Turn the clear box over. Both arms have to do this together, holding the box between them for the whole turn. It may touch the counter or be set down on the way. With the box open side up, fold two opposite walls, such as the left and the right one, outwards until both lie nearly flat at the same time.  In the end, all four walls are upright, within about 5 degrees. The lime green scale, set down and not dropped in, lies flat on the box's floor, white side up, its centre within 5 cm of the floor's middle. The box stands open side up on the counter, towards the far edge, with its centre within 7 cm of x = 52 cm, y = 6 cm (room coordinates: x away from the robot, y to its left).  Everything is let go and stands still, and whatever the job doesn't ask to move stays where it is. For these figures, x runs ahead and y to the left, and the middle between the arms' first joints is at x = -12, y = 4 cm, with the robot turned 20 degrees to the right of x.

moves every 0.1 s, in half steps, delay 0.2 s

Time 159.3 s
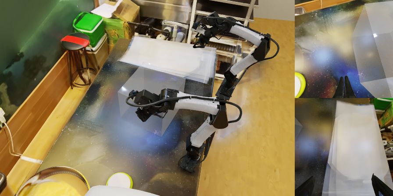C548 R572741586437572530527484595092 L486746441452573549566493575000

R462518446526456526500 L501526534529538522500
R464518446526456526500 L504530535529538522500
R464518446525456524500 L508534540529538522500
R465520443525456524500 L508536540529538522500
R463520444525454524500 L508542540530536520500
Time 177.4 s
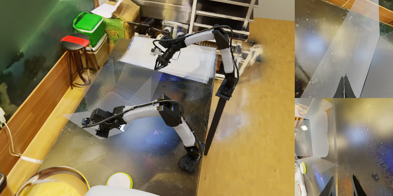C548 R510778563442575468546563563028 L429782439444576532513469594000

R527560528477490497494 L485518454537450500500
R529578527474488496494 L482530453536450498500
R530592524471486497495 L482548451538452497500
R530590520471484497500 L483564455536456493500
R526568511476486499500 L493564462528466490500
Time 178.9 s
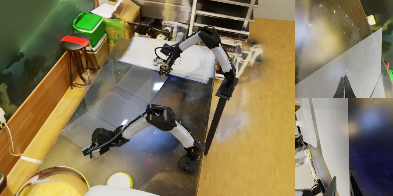C548 R518805572449563441539578549020 L420801427428564525465434567000

R500510511491498504500 L501520478507490497500
R500510511493498503500 L501516478506492500500
R500508511493498503500 L500512480504492500500
R500502511494500502500 L502510480504494498500
R500498511494500502500 L503506481
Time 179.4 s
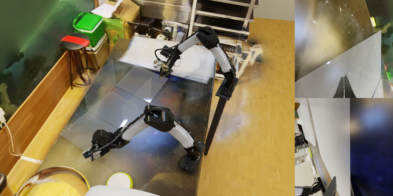C548 R518809572450561438537580548020 L420804426427564524461432563000

R500498511494502502500 L500504480
R500498511494502502500 L500506480
R500498511494502500500 L500504480
R499498509 L502504484
R498498505 L501502493
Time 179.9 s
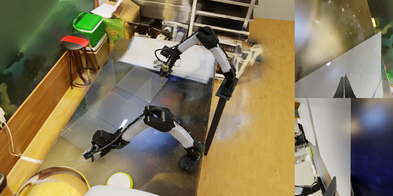C548 R518809573449560438537580547020 L420805425427564524460432561000

hold
hold
hold
hold
hold
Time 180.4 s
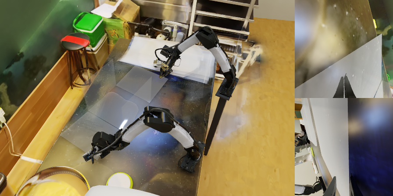C548 R518809574449558437536581546020 L420805424427564523459432561000

L494492500500500506500
L489484500500500511500
L480466498500500520514
L470450495500500526506
L486446482503498527500
L506448469505494526500
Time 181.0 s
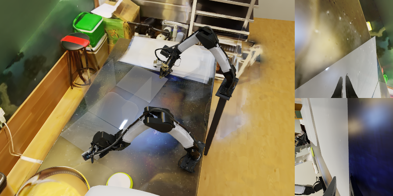C548 R518809574449558437536581545020 L417802424422558524466428561005

L540462455510492518505
L555452451513490514505
L558440452513492514505
L559440454513492514500
L559448455514494512500
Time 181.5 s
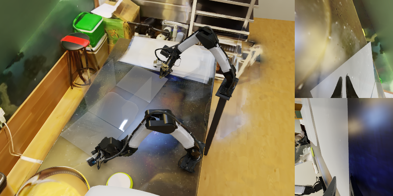C548 R518809574449558437536581545020 L424802416415548522470422555005

L564458456513494510500
L543458469511496511500
L544458471511496511500
L550458468511496511500
L562460457511494511500
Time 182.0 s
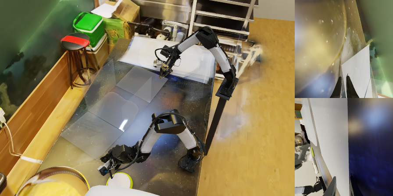C548 R518809574449558437536581545020 L437800406413545520468417546005

L544458466509496511500
L543460469509498511507
L550462468509498511507
L561464459511496511500
L543464469507498510500
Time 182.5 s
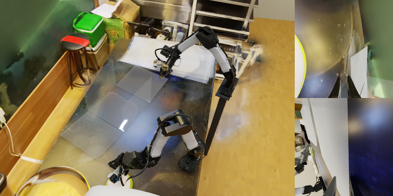C548 R518809574449558437536581545020 L449800397411542518467414538010

L544464471507498512500
L550464468507498512500
L563468458509496511500
L544468471507500510500
L545468472505502511505
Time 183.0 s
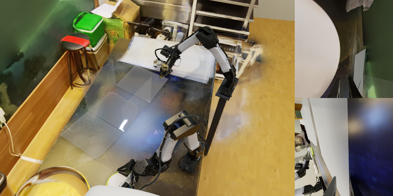C548 R518809574449558437536581545020 L462800388410540515465410528012

L550468470505502511505
L564472460507498510500
L547472474502502510500
L546476474502502510500
L546480474502502510500
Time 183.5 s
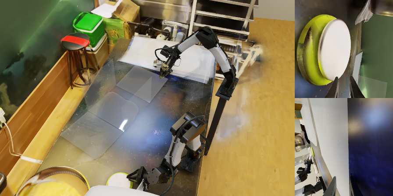C548 R518809574449558437536581545020 L474799379408537512465408517016

L548482469504500509500
L528480484499504509500
L514490492498504512500
L506500493500504511500
L506510493504502505500
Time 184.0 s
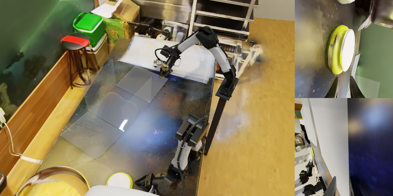C548 R518809574449558437537581545020 L483799372407534511467406510016

L499516503507500501500
L490508502
L489510505
L492512506504500500500
L488510507
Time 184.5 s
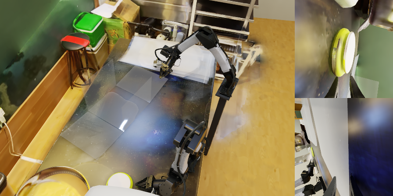C548 R518809574449558437537581545020 L484802370405531510470405509016

L486512508504500500500
L486512508
L490508507
L492504506
L491498504
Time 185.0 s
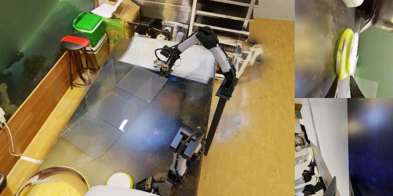C548 R518809574449558437537581545020 L483805371405530510471405506016

L492498506
L492498506
L491498504
L494498502
L496496500
